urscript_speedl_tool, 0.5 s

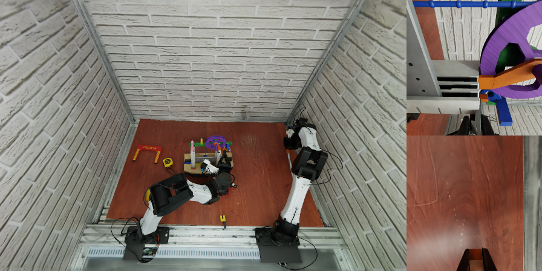R 558 869 587, 8 99 14, 99 -6 -15, 13. L 123 737 443, 14 0 99, -1 -100 1, 13. Camera 915, 1 79 62, 100 -2 0

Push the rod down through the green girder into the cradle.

speedl(in_tool([0.018, -0.133, -0.234, -0.33, 0.56, -0.26]), a=5) # right
rq_move(255) # right
speedl(in_tool([0.000, 0.000, 0.000, 0.00, 0.00, 0.00]), a=5) # left
rq_move(255) # left
